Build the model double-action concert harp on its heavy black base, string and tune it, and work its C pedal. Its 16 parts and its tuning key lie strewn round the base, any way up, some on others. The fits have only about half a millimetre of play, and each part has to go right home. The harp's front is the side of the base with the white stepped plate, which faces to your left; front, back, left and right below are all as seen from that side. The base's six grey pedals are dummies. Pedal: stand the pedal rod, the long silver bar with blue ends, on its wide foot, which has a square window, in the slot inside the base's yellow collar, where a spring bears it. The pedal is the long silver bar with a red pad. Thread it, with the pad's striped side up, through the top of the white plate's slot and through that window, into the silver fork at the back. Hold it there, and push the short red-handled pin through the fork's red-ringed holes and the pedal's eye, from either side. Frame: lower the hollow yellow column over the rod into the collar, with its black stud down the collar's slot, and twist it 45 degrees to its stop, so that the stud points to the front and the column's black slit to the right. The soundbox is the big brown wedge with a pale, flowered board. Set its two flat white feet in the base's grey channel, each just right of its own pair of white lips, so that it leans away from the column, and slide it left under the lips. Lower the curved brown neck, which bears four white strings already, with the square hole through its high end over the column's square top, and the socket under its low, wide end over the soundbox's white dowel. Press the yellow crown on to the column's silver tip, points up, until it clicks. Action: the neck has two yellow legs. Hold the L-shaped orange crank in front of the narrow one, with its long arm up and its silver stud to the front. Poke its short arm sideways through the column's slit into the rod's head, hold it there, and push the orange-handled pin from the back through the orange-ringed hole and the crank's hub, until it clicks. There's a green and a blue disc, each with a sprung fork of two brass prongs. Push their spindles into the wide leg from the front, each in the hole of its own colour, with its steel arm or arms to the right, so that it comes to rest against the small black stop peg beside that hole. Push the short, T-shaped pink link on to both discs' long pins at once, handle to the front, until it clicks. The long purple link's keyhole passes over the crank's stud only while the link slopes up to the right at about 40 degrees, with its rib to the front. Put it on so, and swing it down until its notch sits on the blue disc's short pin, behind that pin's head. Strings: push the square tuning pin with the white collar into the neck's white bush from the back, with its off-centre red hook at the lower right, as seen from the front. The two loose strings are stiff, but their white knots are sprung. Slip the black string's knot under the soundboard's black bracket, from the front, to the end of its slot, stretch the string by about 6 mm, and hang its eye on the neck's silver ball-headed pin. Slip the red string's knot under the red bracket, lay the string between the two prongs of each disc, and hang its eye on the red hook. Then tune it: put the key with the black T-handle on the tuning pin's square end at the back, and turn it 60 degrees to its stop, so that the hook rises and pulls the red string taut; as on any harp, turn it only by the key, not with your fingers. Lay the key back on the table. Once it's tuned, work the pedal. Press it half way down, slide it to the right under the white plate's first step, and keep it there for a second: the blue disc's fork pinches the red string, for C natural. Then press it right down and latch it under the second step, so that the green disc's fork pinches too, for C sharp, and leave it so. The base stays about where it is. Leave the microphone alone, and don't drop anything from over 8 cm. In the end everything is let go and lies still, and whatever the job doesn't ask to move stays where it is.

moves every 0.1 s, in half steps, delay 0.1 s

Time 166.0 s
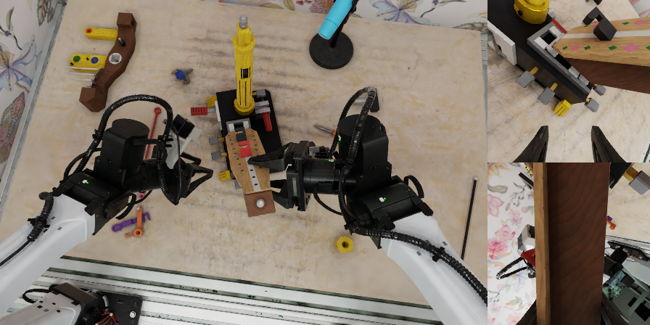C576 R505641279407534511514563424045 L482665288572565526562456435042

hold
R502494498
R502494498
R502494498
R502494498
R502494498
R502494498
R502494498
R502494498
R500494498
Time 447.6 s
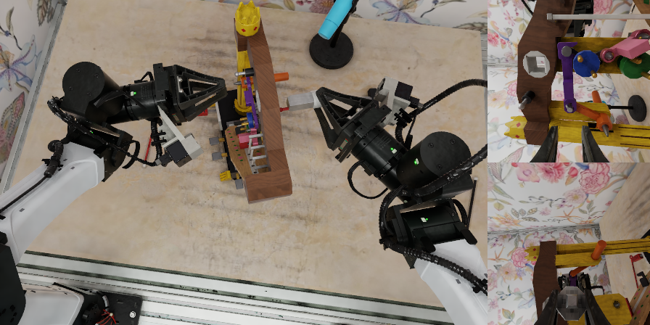C576 R530616305434506575499600491024 L494619310599496516504600500023

R503456496516502502490
R502474500510502501490
R500490502
R498496502
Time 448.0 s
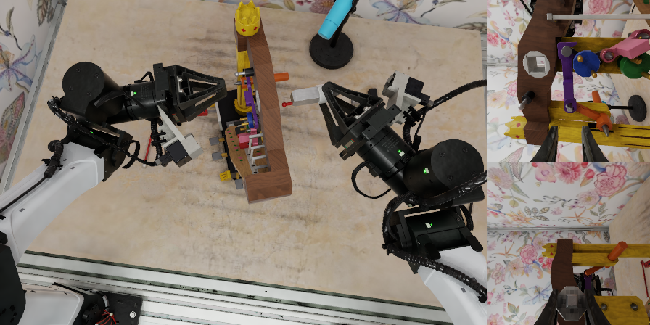C576 R531610304435499576498600499024 L494619310599496516504600500023

hold
hold
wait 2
R492498503
R484498502
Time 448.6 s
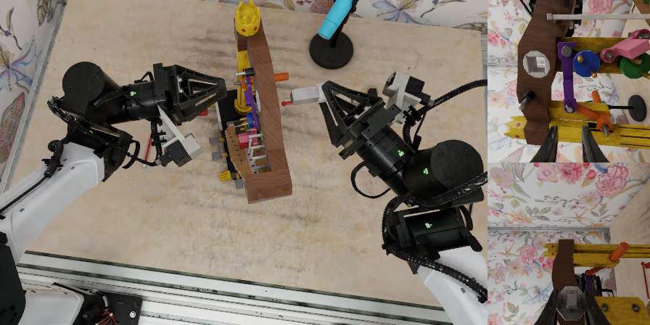C576 R531609304436499576498600500024 L494619310599496516504600500023

R482500502
R482506502
R484508504
R489512506
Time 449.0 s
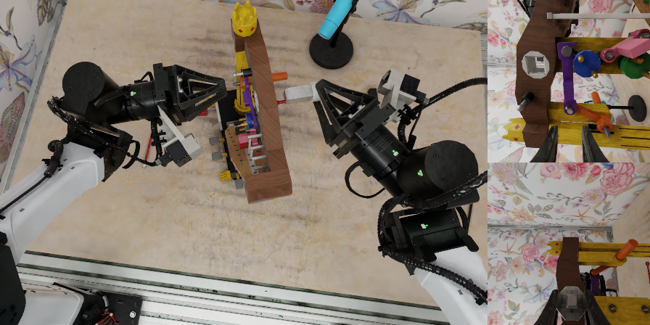C576 R528608304435497576498600502024 L494619310599496516504600500023

R486512504
R486516504
R486516502494498501490
R490518503494496499490
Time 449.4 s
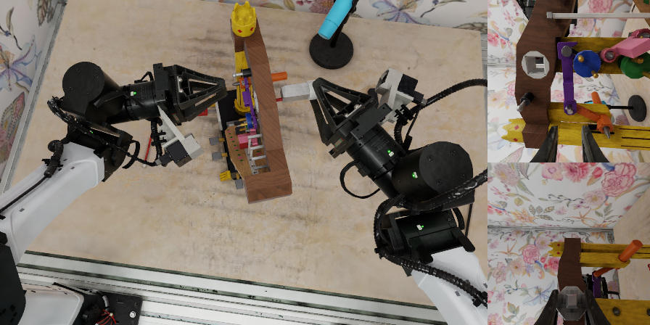C576 R527607304437497577498600502024 L494619310599496516504600500023

R492518503494496499490
R494518503494496499490
R494518503494496499490
R494518503494496499490
R494516503
R496510503
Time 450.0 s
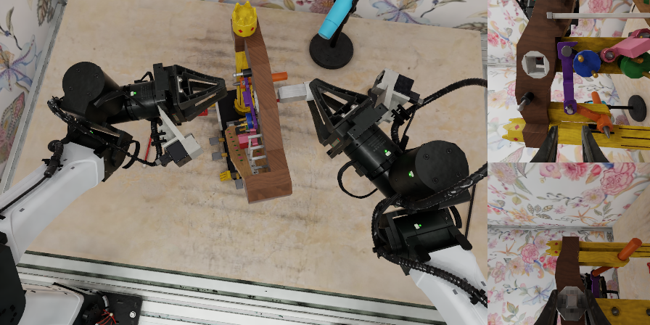C576 R526608304436498577498600501025 L494619310599496516504600500023

R500506500
R500502500
hold
hold
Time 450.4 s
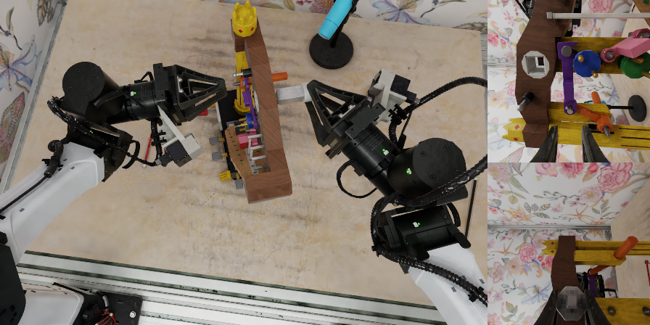C576 R525609304435499576498600500025 L494619310599496516504600500023

hold
R500500500
R498500500
R496500499
R492500499
R490500497
R490498499500500500490
R488500498500498498490
R486498498
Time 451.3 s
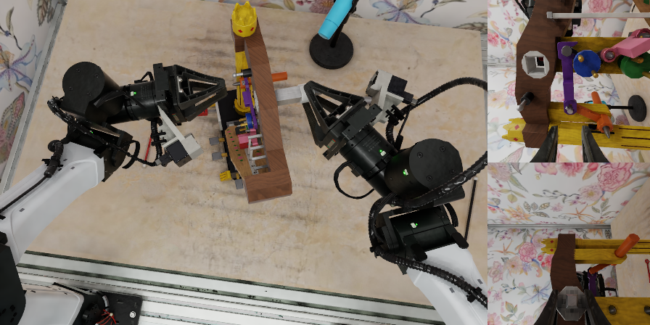C576 R524609304435499576498600500025 L494619310599496516504600500023

R488500500
R492500499
R496500501
hold
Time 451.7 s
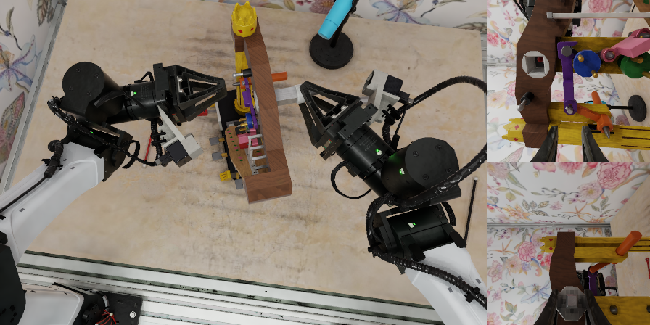C576 R523609304434500575499600499025 L494619310599496516504600500023

hold
hold
hold
hold
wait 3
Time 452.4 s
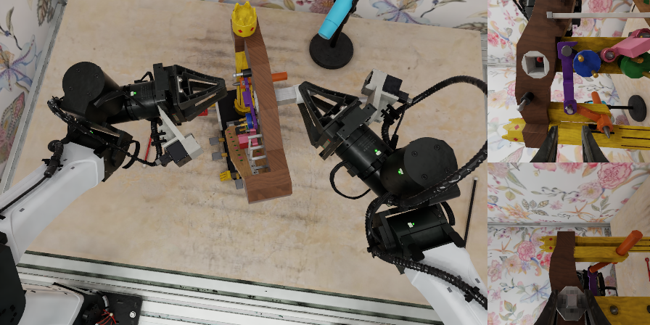C576 R522609304434500575499600500025 L494619310599496516504600500023

R492498497
R481498496
R475498495
R475498497
R479498497
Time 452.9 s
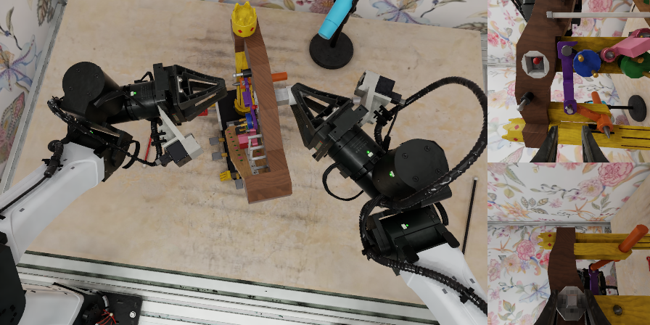C576 R519609303434500575499600499025 L494619310599496516504600500023

R482498498
R486500498
R488500498
R488498498500500500490
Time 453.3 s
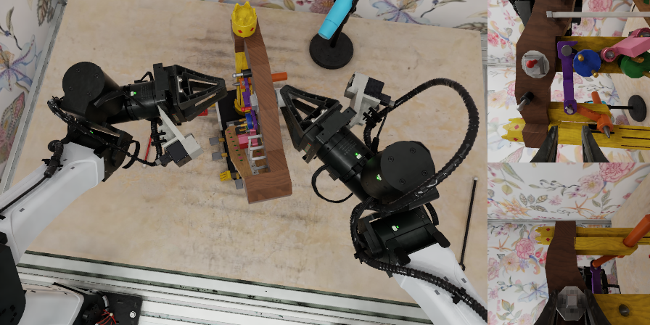C576 R516609302433500575500600499025 L494619310599496516504600500023

R487498496500498500490
R487500494500496500490
R491500495
R493500495
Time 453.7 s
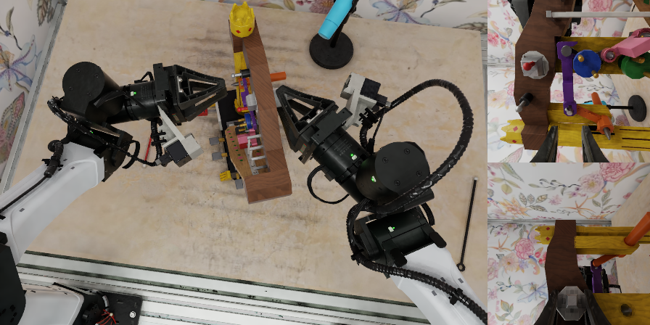C576 R514609302434500575500600499025 L494619310599496516504600500023

R493500495
R493500495
R493500495
R493500495
R493500495
R493500495
R493500495
R496500497
R496500497
R496500497
R496500497
R496500497
R496500497
R496500497
R496500497
R497500496
R497500496
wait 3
R498500498500498500514
R498500498500498500510
R498500498500498500509
R504502503
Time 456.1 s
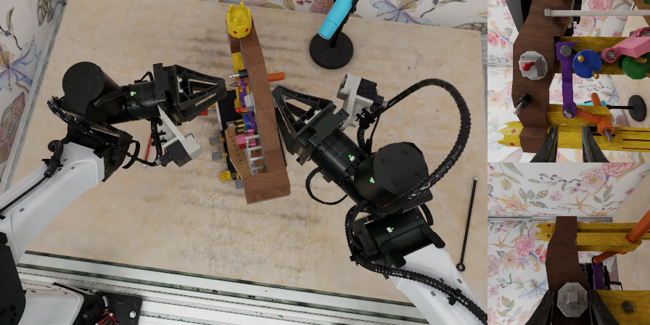C576 R513609301432500573500600500035 L494619310599496516504600500023

R504502503
R504502503
R512504498
R521504493
R528504484
R533504477
R535504475
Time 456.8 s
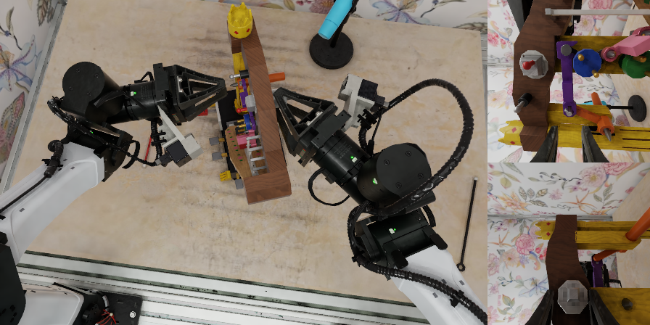C576 R514609300431500572500600500035 L494619310599496516504600500023

R536506483498508500500
R537510491498510500500
R538514497496512499500
R538514497496512499500
